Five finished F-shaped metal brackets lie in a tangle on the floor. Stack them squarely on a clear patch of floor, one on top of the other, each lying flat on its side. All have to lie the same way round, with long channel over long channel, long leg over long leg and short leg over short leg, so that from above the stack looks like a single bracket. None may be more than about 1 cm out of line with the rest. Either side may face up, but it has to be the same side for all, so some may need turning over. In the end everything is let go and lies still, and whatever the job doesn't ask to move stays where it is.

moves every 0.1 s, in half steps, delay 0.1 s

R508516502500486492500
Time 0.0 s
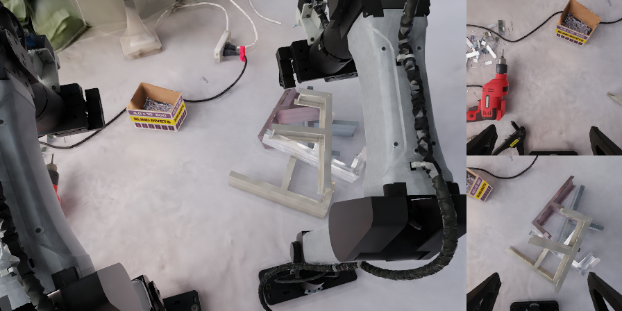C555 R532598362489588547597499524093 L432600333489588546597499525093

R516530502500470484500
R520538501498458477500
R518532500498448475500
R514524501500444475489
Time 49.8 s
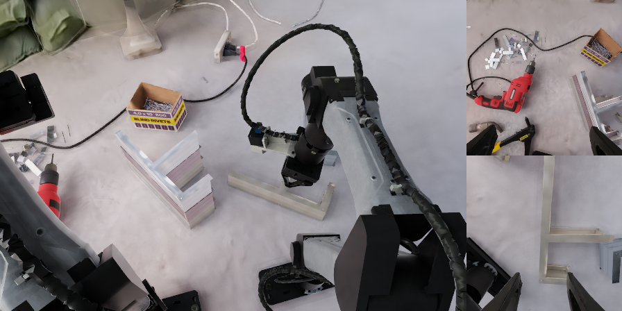C555 R530642336483598507534499594049 L417587325473583549588500548093

R534536504505502505500
R530530503505502503500
R517518506507500504500
R506516501505498505500
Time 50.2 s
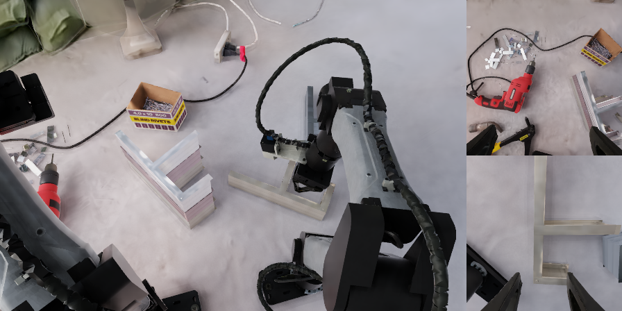C555 R536648336484598508535498594049 L417587325473583549588500548093

R500516498502500507500
R498518493499500506500
R498516493499500506500
R496516493499500506500
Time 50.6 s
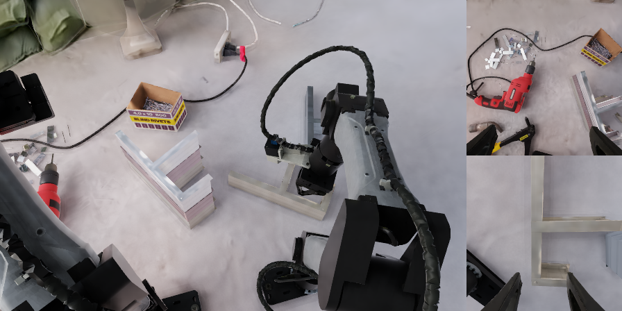C555 R538651336483598509535498594049 L417587325473583549588500548093

R498516493499502506500
R496516493496502507500
R495512495499502506500
R495508497499502506500
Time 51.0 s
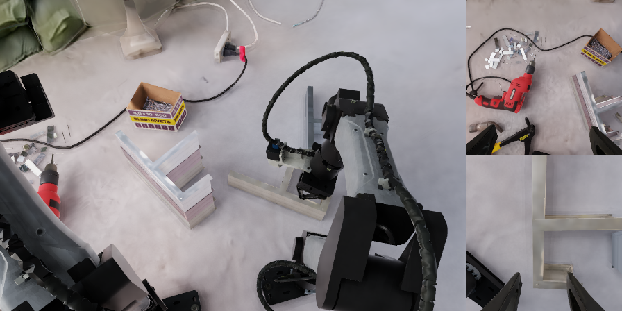C555 R539653335483598508536499593049 L417587325473583549588500548093

R493504496499500506500
R492502498499500506500
R492502498499500506500
R492502498499500506500
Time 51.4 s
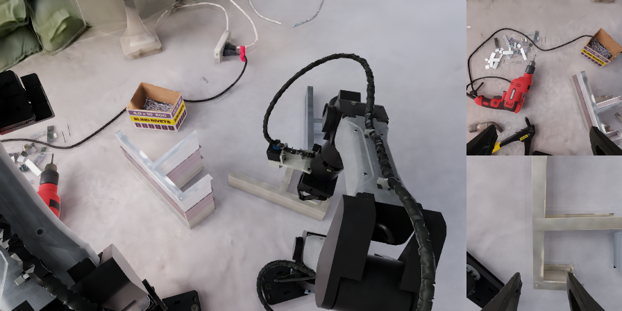C555 R539654335483598508536499593049 L417587325473583549588500548093

R492502498
R495502497
R497502497
hold
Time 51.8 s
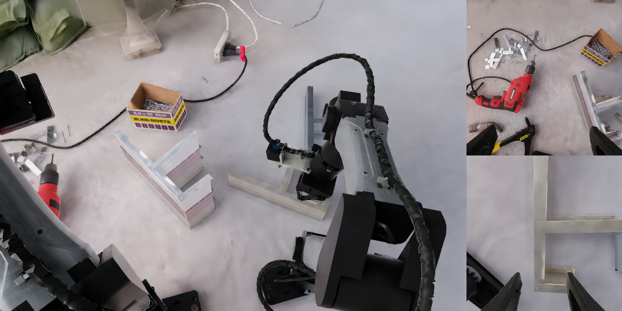C555 R538654334481598507536500593049 L417587325473583549588500548093

hold
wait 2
R497518512506506500500
R494534523510510500500
R490552522510510500500
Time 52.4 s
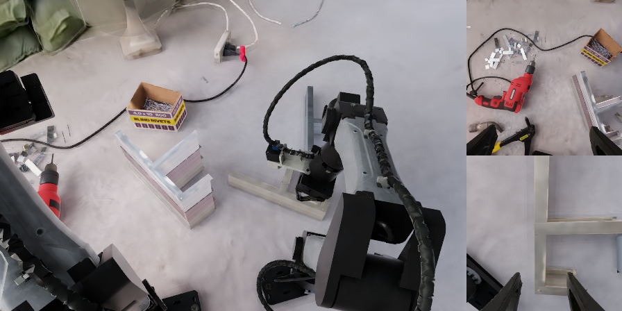C555 R538656334480598507537500593049 L417587325473583549588500548093

R488550522510508500500
R489540520508506500500
R489532518506506500500
R491524518506504500500
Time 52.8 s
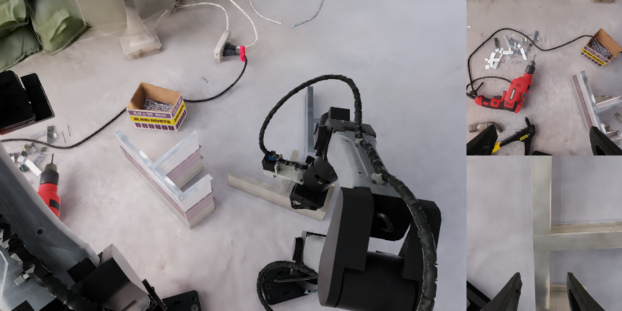C555 R537664334480598508539500592049 L417587325473583549588500548093

R493524513
R493520511502504499500
R495512511
R496508509
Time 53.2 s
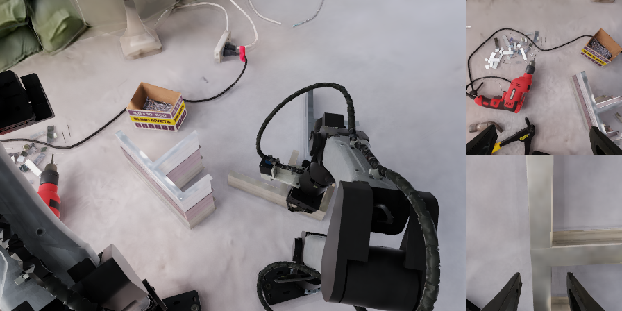C555 R535668334480598509539500592049 L417587325473583549588500548093

R497510503500502500500
R496514499
R495514497498502500500
R496510501
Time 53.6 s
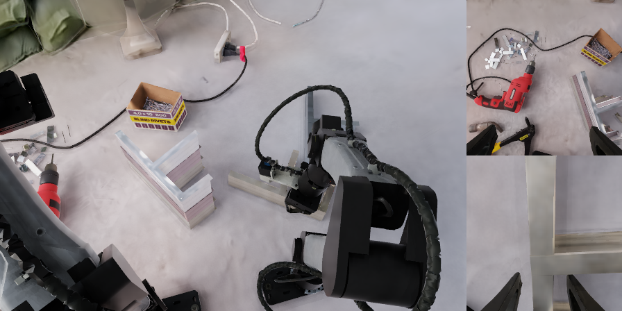C555 R535670334480598508540501592049 L417587325473583549588500548093

R497504503
R499500506
R499500506
R499500504
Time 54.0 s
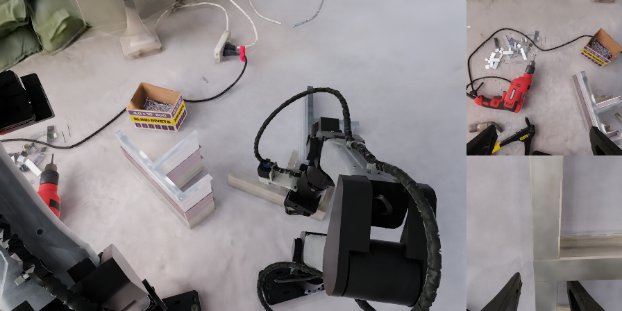C555 R535671334480598507539501592049 L417587325473583549588500548093

R499500504
hold
hold
hold
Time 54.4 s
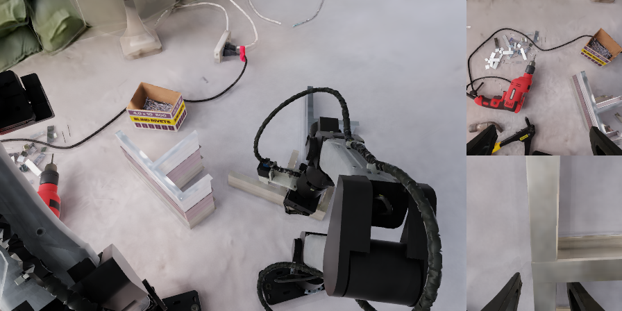C555 R534671334480598508540501592049 L417587325473583549588500548093

hold
hold
R500500500500498500460
R500500500500498500460
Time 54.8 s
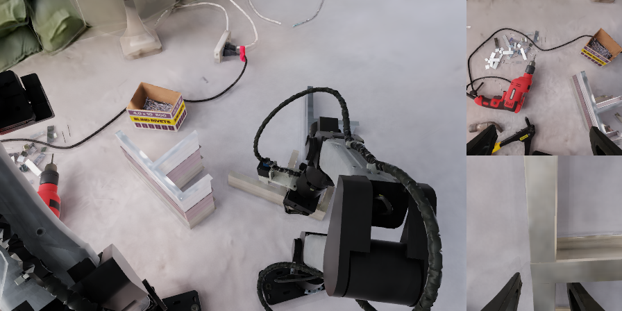C555 R534671334480598508541501591040 L417587325473583549588500548093

R500500500500498500470
R500500500500498500486
R500500500498498500486
R500500500498500500486
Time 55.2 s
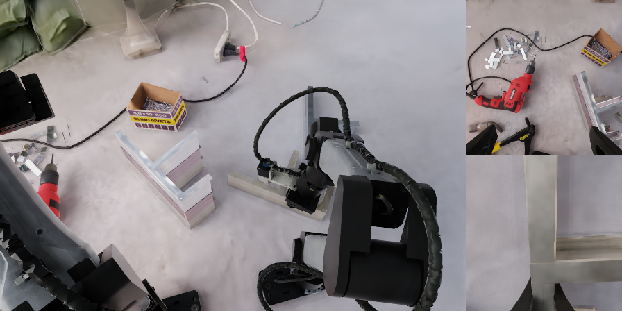C555 R534671334480598508541501591015 L417587325473583549588500548093

R499484485492500500490
R497468470485500501490
R496440474485504501490
R497416487491510502490
R486392507502514500490
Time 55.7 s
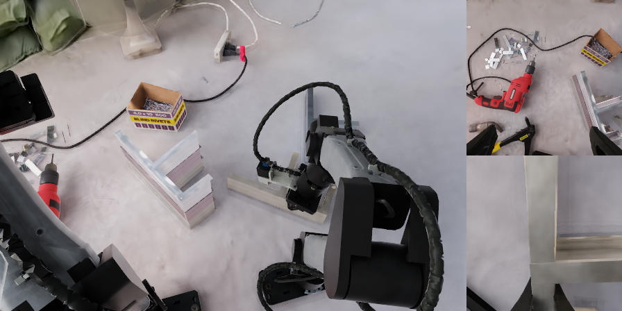C555 R534667332479598502540506591015 L417587325473583549588500548093

R476382515508516500490
R456376512510514502490
R444376511512516503490
R430382509509518504490
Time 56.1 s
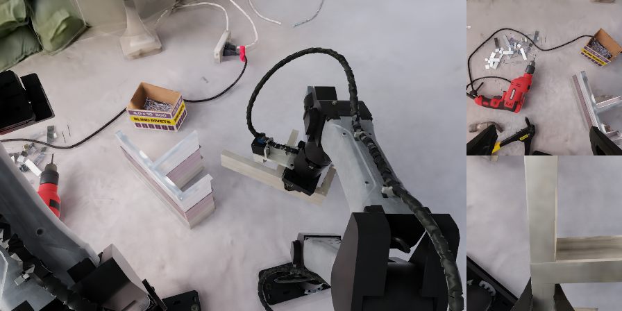C555 R530652335479597508542501591015 L417587325473583549588500548093

R421388509509522506490
R416398508506526508490
R409406508502530507490
R413424509500536506490
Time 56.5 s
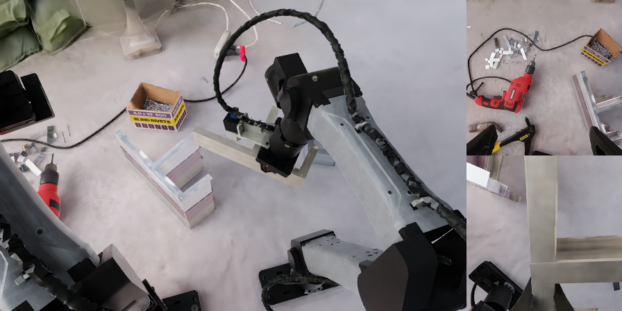C555 R514632336477596514543498590015 L417587325473583549588500548093

R421436509499540504490
R438450509499540504490
R435456511501538502490
R430458509501538502490
